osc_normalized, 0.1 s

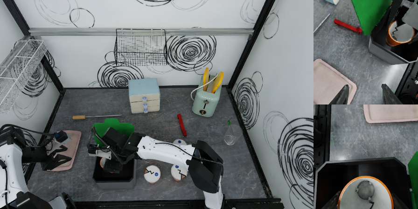R 174 146 132, 4 56 -83, 100 -8 -1, 65. L 188 310 195, 34 -54 -77, -84 -54 0, 49. Camera -132 -48 895, 63 -2 -77, -2 -100 1

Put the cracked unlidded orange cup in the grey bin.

[-0.002, -0.002, -0.023, -0.003, -0.002, -0.001, -0.12, 0.000, 0.000, 0.000, 0.000, 0.000, 0.000, -0.12]
